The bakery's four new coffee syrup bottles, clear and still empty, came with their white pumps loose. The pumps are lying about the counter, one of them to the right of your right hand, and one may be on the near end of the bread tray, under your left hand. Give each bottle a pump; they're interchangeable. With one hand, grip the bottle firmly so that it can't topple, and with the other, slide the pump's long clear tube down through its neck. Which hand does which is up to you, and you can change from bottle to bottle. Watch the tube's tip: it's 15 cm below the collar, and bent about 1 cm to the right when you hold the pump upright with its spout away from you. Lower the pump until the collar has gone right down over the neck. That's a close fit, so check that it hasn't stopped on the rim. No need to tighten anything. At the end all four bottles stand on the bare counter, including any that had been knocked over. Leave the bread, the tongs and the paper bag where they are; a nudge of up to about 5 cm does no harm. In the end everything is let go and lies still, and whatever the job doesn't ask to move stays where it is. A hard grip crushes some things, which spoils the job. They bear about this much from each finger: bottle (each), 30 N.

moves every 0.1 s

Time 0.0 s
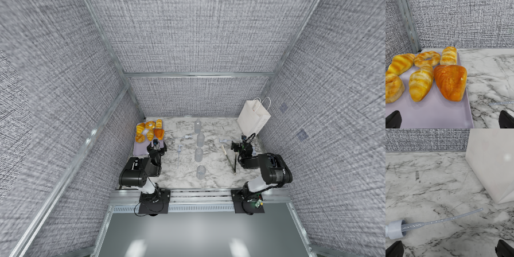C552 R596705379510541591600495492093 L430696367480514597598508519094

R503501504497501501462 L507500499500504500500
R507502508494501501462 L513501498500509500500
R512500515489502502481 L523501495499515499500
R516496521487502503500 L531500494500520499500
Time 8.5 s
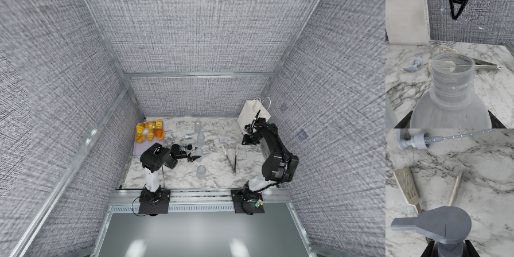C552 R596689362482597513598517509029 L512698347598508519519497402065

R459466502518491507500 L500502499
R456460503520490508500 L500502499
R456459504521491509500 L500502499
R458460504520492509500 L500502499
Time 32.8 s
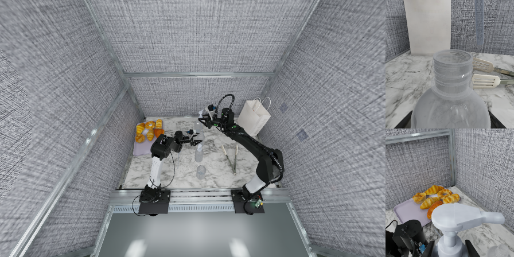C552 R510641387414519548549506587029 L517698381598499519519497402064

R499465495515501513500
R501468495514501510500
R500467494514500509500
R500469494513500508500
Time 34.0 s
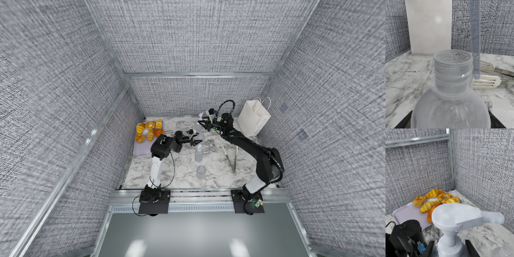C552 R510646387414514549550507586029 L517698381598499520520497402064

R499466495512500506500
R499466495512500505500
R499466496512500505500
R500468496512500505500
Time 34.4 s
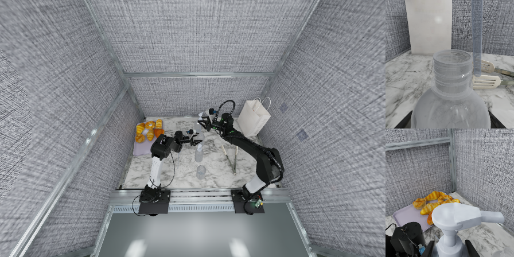C552 R509644386413511549549505587029 L517698381598499520520497402064

R502471497510501504500
R502478499508501503500
R502487500505501502500
R500497501
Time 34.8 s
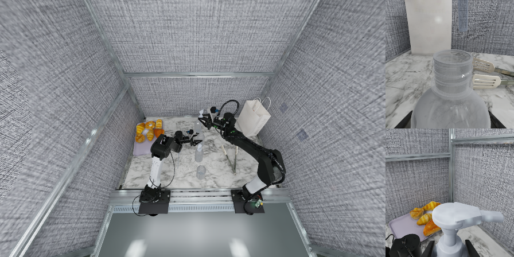C552 R510636385414503550550499587029 L517698381598499520520497402064

R499503501
R499505501
R499505501
R499505501
R499505501
R499504501
R499504501
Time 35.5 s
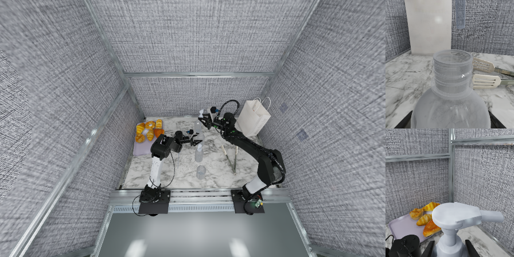C552 R510636385414503550550499586029 L517698381598499520520497402064

R500504501
R499504501
R499504501
R500503501
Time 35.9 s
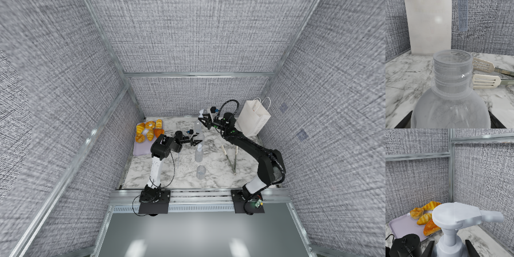C552 R510637385414503550550499586029 L517698381598499520520497402064

R500502501
R500502501
R500500501501500501490
R501499502503500503490
R501504502503500503490
R501510502502500503490
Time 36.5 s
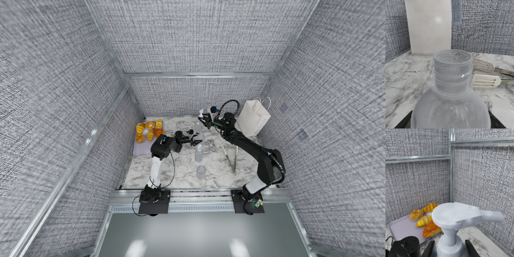C552 R510636385414501550550498586029 L517698381598499520520497402064

R503528500
R506543499
R505539499
R506538497502500503490
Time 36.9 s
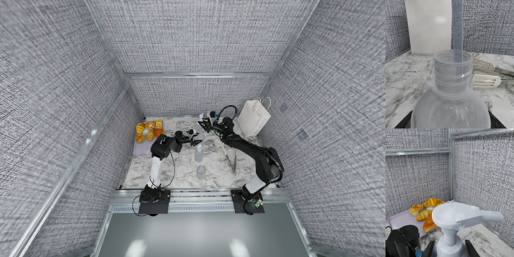C552 R510646385414502550550500586029 L517698381598499520520497402064

R509534496506500505490
R511540494508500506490
R509541496508500506490
R507534495508500506490
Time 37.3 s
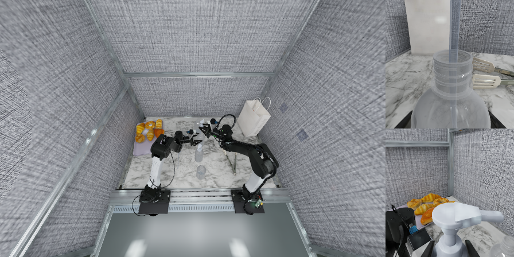C552 R512661385414499551551499586029 L517698381598499520520497402064

R506523495509499506490
R506515494509499506490
R506511494508500505490
R505507494506500504490
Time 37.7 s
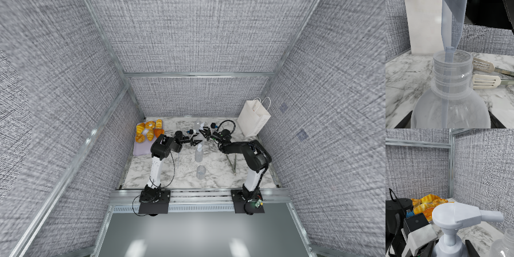C552 R512668384414493550550496586029 L517698381598499520520497402064

R504508495504500503490
R503509495503500502490
R503512496
R503514497
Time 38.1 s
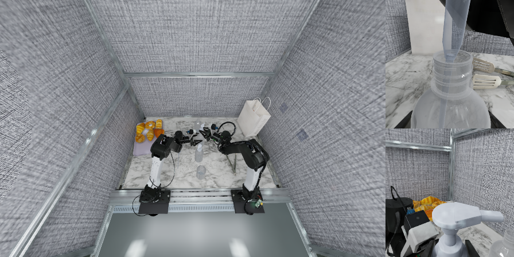C552 R513669384414489549550495586029 L517698381598499520520497402064

R504516497
R504516497
R504516497
R504513497
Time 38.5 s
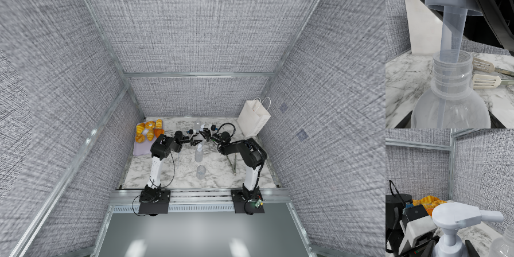C552 R513671384414489549550494586029 L517698381598499520520497402064

R504510497
R504509497
R504509497
R504509497
R504509497
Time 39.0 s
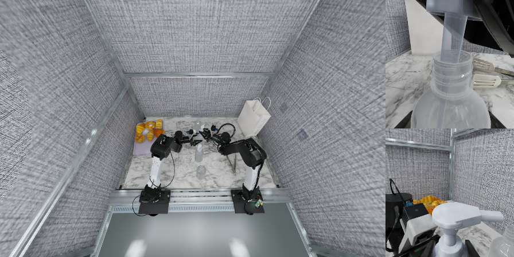C552 R513672384414489549550494586029 L517698381598499520520497402064

R503508497
R502505498
hold
hold
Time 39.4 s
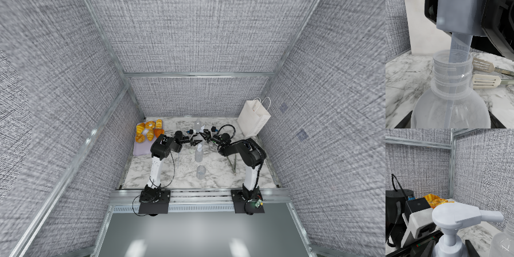C552 R513673383414489549550494586029 L517698381598499520520497402064

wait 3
R502500502
R504500503
R503507502
R502513502
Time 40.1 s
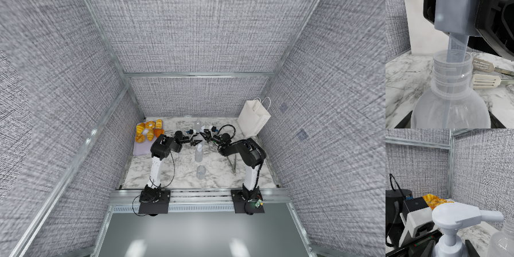C552 R514674384414489550551494586029 L517698381598499520520497402064

R501516500
R501513499
R500505500
R499506501
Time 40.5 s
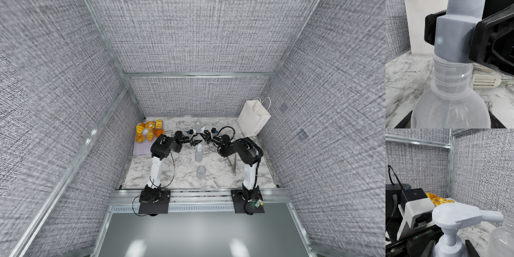C552 R514677384414488550551493586029 L517698381598499520520497402064

R499506502
R498506503
R498506503
R497506504
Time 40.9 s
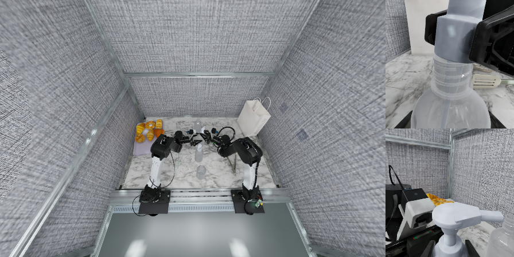C552 R514677384414487550551493586029 L517698381598499520520497402064

R497506505497499499490
R496506506497499499490
R496506506497499499490
R496506506497499499490
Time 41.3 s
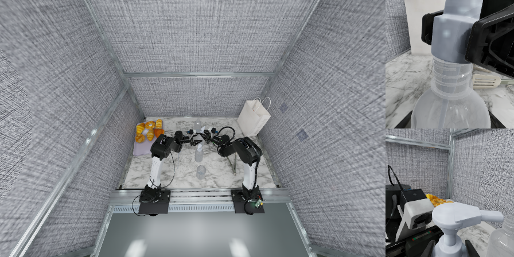C552 R514677384414486550551493586029 L517698381598499520520497402064

R496506506497499499490
R495506506497499499490
R495507507497499499490
R495508507497500498490
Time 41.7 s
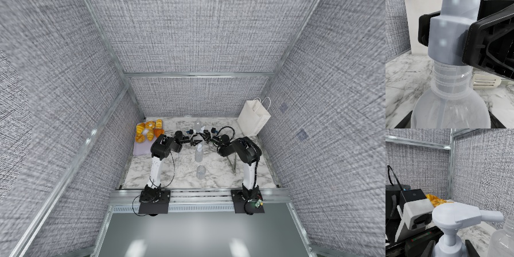C552 R513678385414486549550493586029 L517698381598499520520497402064

R497512507496500497490
R497511506496500497490
R498514506495500497490
R497514505495500497490
R498515504493500495490
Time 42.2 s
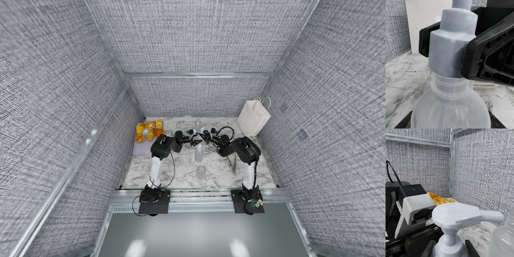C552 R513679385414487549550494586029 L517698381598499520520497402064

R498515503492500494490
R500511501491500493490
R501507499491501493490
R501506499491501494490
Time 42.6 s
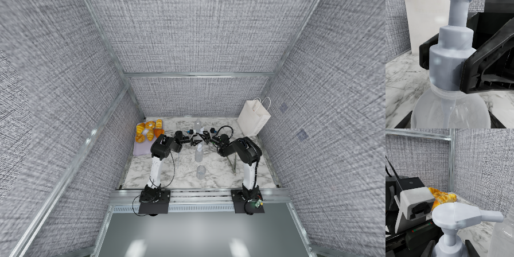C552 R513681385413493549550497587029 L517698381598499520520497402064

R501503499494500495490
R501502500496500497490
R501502499497500497490
R500502499498500497490
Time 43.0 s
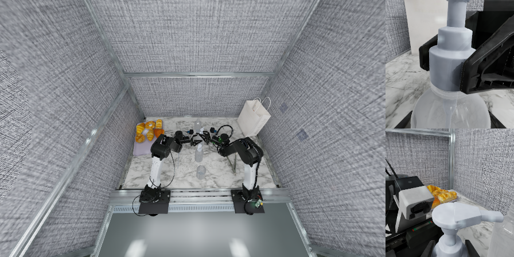C552 R513681385413495550550498587029 L517698381598499520520498402064

R500502499497500497490
R500502499498500498490
R500502499
hold
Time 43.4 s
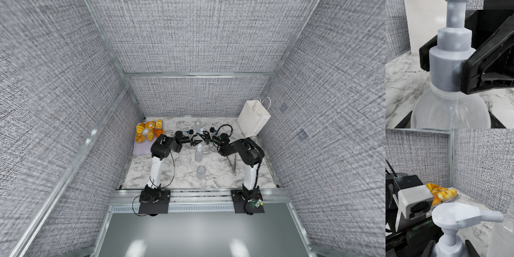C552 R513681385413498550550498587029 L517698381598499519519498402064

hold
hold
R500500499499500500528
R500499499499500500528
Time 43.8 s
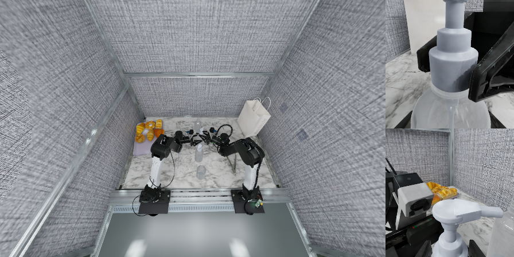C552 R513683384413500550550500587046 L517698381598499519519497402064

R500495500500500500518
R500486502503500501500
R505479498505500502500
R510474495505500502500
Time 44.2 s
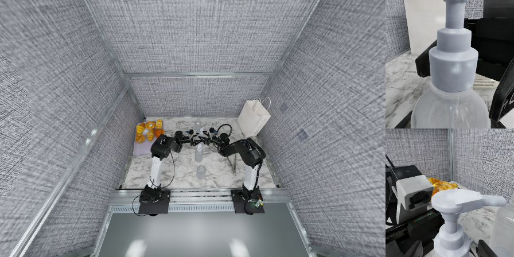C552 R514684384414503550550502586055 L517698381598499519519497402064

R521471489505500502500
R529469485505499502500
R523474487505498502500
R524482496504494501537 L500498501500500500530
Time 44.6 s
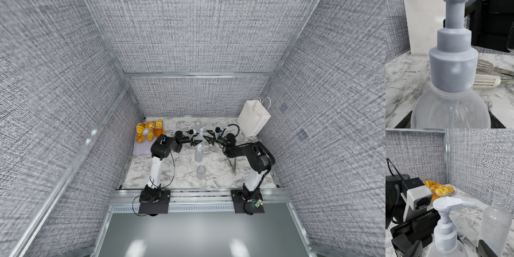C552 R523677381415501552552500585064 L517699381598500519519495402070

R527491505503490500537 L500496501500500500530
R523496507502491500519 L500490502504500499517
R517499516502489499500 L495475504511500497500
R509505524502485499500 L490467504514500497500
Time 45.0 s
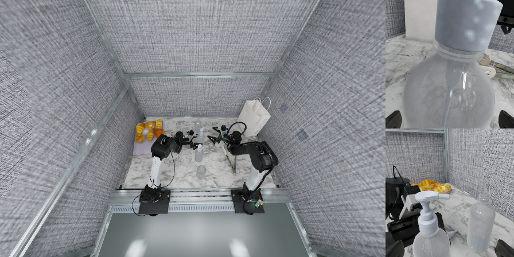C552 R532677385412502548548500588092 L516706379598506518519483403093

R505508522501486498500 L491464503516500496500
R505515526500487498500 L479456504518499497500
R501516527500486498500 L470447504520500497500
R498514525501488498500 L472444504522500496500
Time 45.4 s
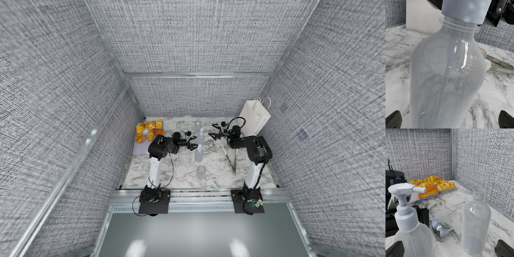C552 R534681394408504539539500592092 L509706377598509519520478405093

R497518525500488498500 L469445504523501497500
R496520526500488498500 L467453499521502498500
R495518526500489499500 L469457498520502499500
R494523528499490499500 L474461504521501502495
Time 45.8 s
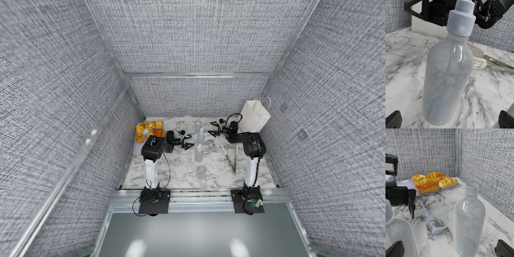C552 R532686403405506531531500595092 L498702376598509519521478405092

R492526528499489499500 L481466507521501506495
R493522525500491499500 L488470507520501506491
R491525524499491499500 L491474511519500509491
R489527524499490499500 L493476516519500511491
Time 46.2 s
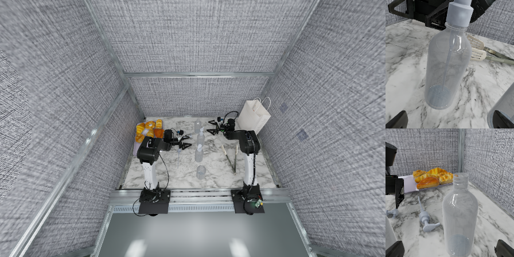C552 R530692412403507524524500597092 L494703375597518518522479405080

R490523522500491499500 L495474518520500509491
R494519511498493499500 L494476522520499513491
R497513500498495500500 L494479525518499516491
R498506499500496500500 L493481529518499521491
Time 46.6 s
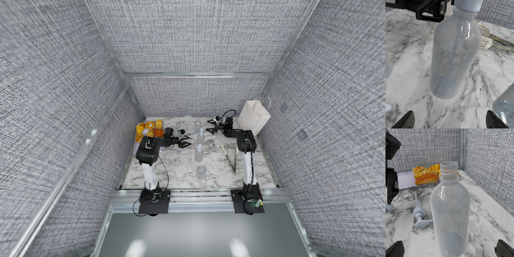C552 R529696416402508520521501598092 L493705377594530517524481405067

R498504500501496500500 L493482530517500525491
R498504500501497500500 L492486528515502528492
R498504500501497501500 L491489527513503529495
R498504500 L492494524511504530500
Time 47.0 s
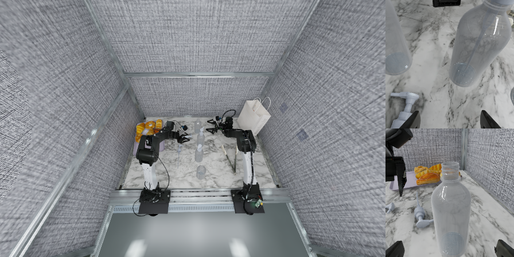C552 R528697416402508519519501598092 L490703384583552518527490404057

R499504500 L491502522508505530500
L490505521507505531500
R499497500 L488503523507506530500
R499496501 L487499523507506530500
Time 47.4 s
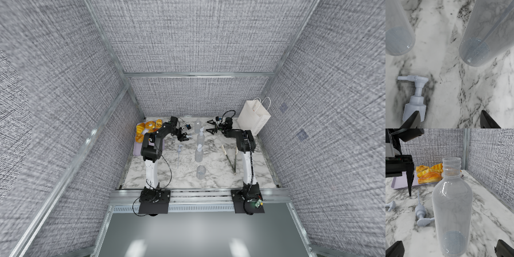C552 R528698416402507517518501598092 L488708388565575511526492404057

R500498501 L487497524507506530500
L490494519508505522500
L490493518508506520500
L490492518508506518500
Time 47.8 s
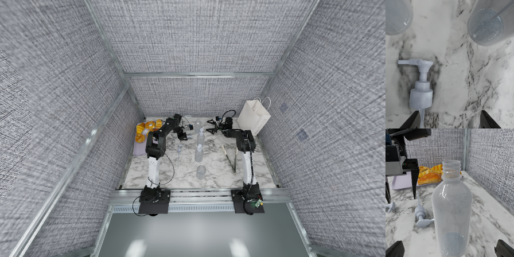C552 R528697416402507517518500598092 L484711390547588505524493403057

L492490524510506518500
L496489521511505513500
L496488519510505512500
L496488520510505513500
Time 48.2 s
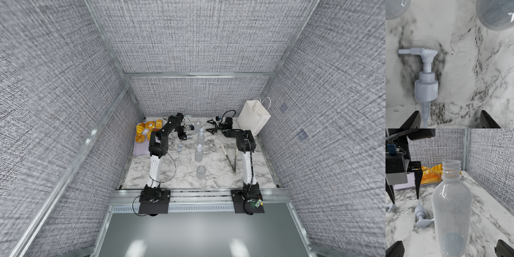C552 R528697416402507517518500598092 L482712391534594503523494403057

L496488525510506514500
L496489523510506513500
L498488519510505509500
L499486516510505505500
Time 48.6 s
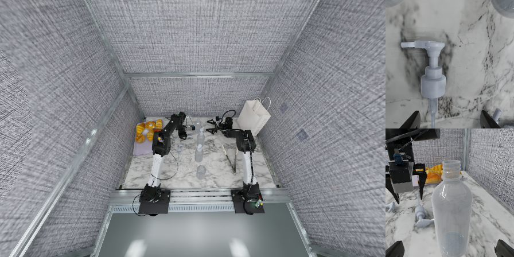C552 R528697416402507517518500598092 L481714392522597501522495403057

L501483518511505502500
L503483520512505501500
L505483521512504500500
L505486518510504499500
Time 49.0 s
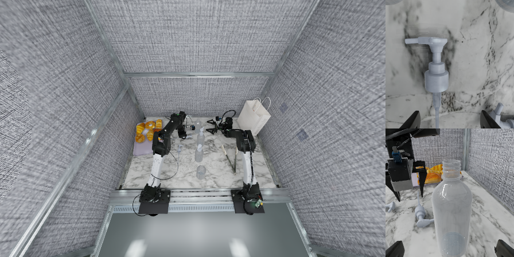C552 R528697416402507517518500598092 L480712394520598503520499402057

L505489514508503499500
L503492510506501499500
L502495505503500499500
L501496502
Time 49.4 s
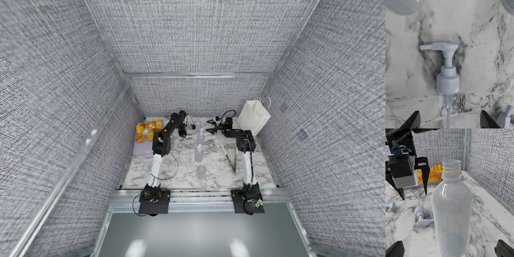C552 R528697416402507517518500598092 L481711397521598508518504402057

L501496500
L500497500
L500497500
L500497500
L500497500
L500497500
L500497500
L500497500
L500497500
L500497500
L506506501498502501500
L512515502497504501500
L513530502495505502500
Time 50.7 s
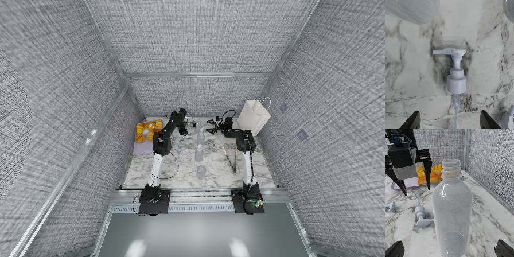C552 R528697416402507517518501598092 L483707400522597512517508402057

L511552495490504504500
L506557491488503505500
L503549491490502504500
L501533493493501503500
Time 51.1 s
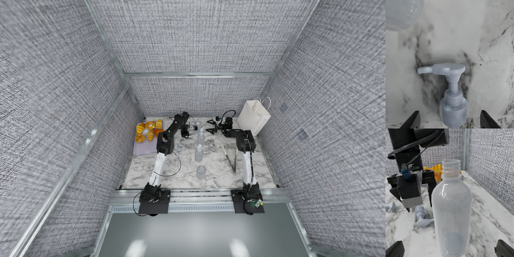C552 R528697416402507518518501598092 L485718399520598505514502401057

L501522495495501502500
L501520496496501502495
L501521495495501502495
L500523493495501502491
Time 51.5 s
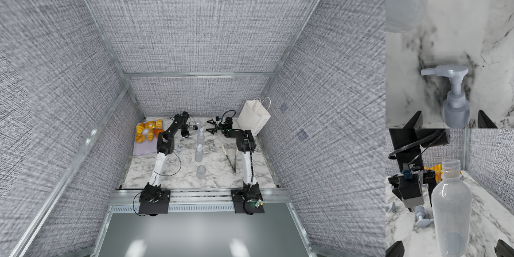C552 R528697416402507518518501598092 L486718400520598506514503401051

L500523492494501502491
L500522492494501502491
L500522492494501502491
L500520492495501502491
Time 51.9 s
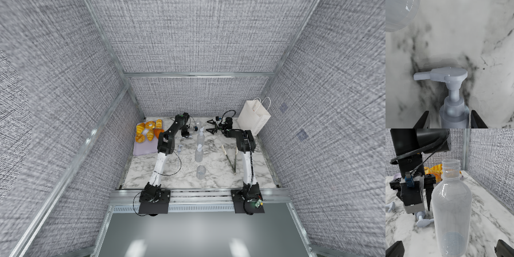C552 R528697416402507518518501598092 L486722399519598503514500401037

L500511495497501501491
L499498497500500501491
L497492498500500500491
R486496503 L495480497501500500491
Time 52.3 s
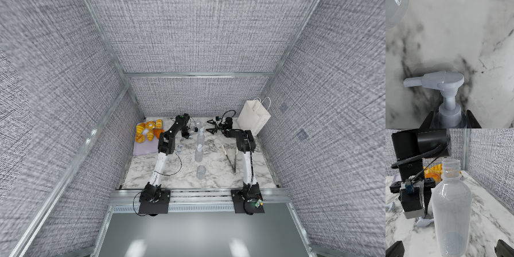C552 R528697416402507518518501598092 L486723399519598501514499401029

R472491507501500501500 L492467497503500499495
R472491506 L492467497503500499495
R469493506 L494453499506498494495
R471496507499501502500 L498442503508496490506
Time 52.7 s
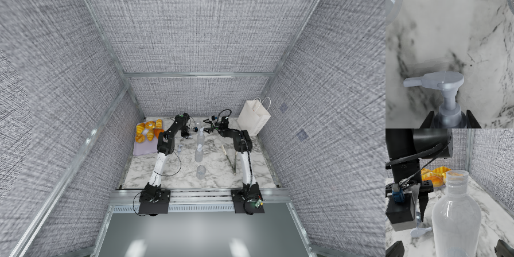C552 R518696417401506516516499599092 L486719396520598500513498401029

R470497510 L498435505510495487500
R472500509 L501431511512492483500
R473501507 L503433510512490480500
R481500506 L504444511511491482500
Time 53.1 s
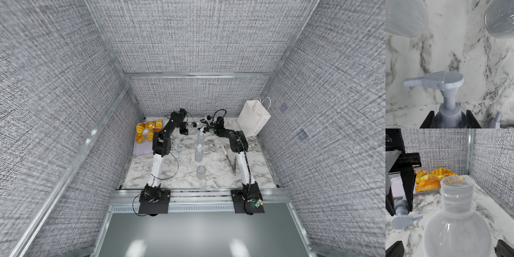C552 R509697418401506516516500599092 L486704396532594508518502402029

R489500506500501501500 L508445513512490481500
R495499505 L511442515513490479500
R497497505 L509450513511491482500
R498495503501501501495 L510443516513490480500
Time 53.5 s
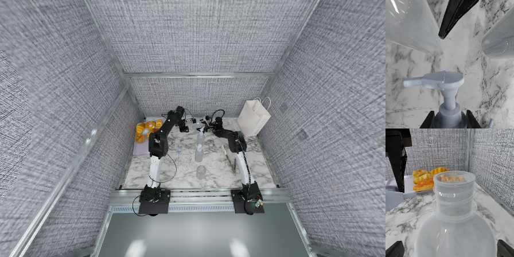C552 R507699419402506517517501599091 L489695398544588516526505403029

R497494502501501501495 L511439518515490478500
R497493502501501501491 L509447516513491481500
R497494501501500501491 L510440518514491479500
R498494501501500501491 L512435520516490477500
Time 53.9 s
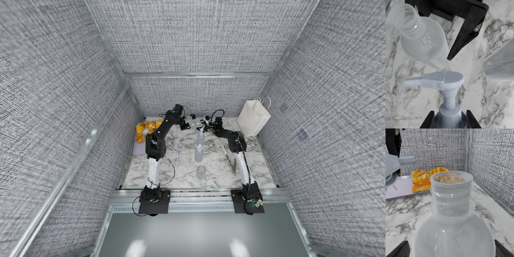C552 R507699419402506517517501598079 L492686400555579526534507406029

R498494501501500501491 L508444516514492481500
R498494501501500501491 L509437517515492479500
R498495500502500501491 L511431519516492477500
R499496500502500501491 L508439516515493480500
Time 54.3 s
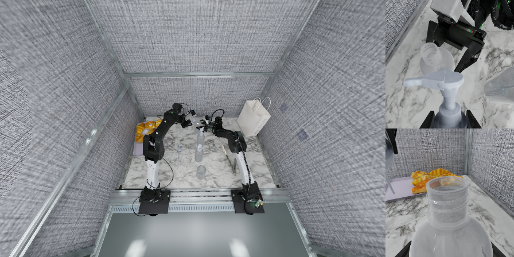C552 R507698420402505517517502598066 L496677403564568535542507410029

R500497500502500501491 L508433516516493479500
R500498500501500501491 L509428516517493478500
R501499500501500500495 L507433515516494480500
R500500500501500500495 L508428514517494479500
